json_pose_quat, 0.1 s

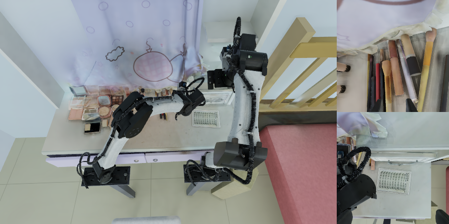R 278 -269 302, 48 1 -88, 2 -100 0, 94. L 367 -84 63, 72 28 -63, 0 -91 -41, 26. Camera -176 -39 835, 52 -3 -85, -3 -100 1
{"right": {"position": [0.278, -0.269, 0.302], "rotation": [0.004, -0.969, -0.009, -0.246], "gripper": 0.094}, "left": {"position": [0.367, -0.084, 0.063], "rotation": [0.192, -0.900, 0.084, -0.383], "gripper": 0.026}}

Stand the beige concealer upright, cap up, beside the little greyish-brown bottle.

{"left": {"position": [0.379, -0.101, 0.062], "rotation": [0.119, -0.889, -0.025, -0.441], "gripper": 0.025}}
